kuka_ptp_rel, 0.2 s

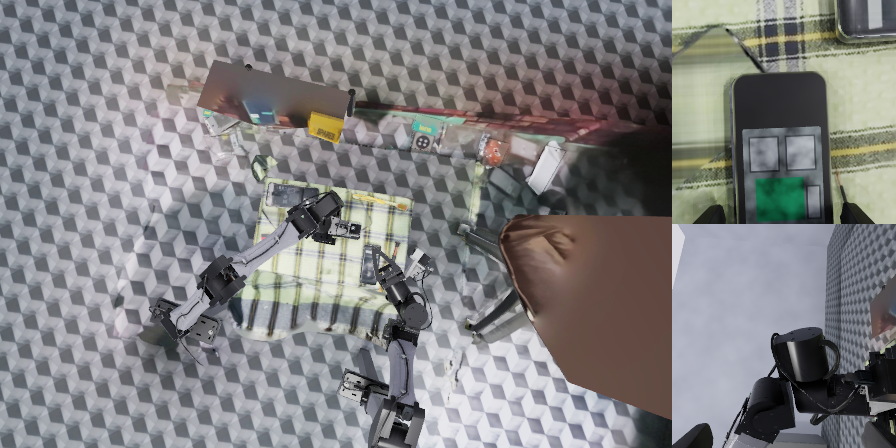R joints 5 92 38 54 -44 85, 405 -149 226, 65 76 0, 5 -4 -100, 83. L joints -32 142 120 -50 20 45, 435 -26 23, 5 -43 -90, -99 -17 2, 64. Camera 380 -46 1331, 5 2 -100, 35 -94 0

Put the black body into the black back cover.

R: GRIP(83.8)
L: PTP_REL {A1 0.01, A2 -0.29, A3 -0.94, A4 0.71, A5 0.00, A6 0.01}
L: GRIP(65.0)
